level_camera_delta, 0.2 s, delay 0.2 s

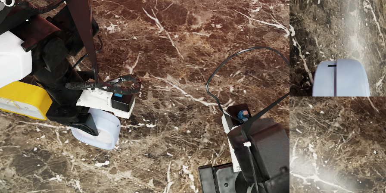R 150 587 57, -7 95 32, 98 1 20, 95. L -92 634 153, 38 85 -38, -30 -27 -91, 38. Camera 754, 0 95 31, 100 0 0

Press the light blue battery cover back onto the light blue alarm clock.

R501501501500500500501 L513500520504495498484
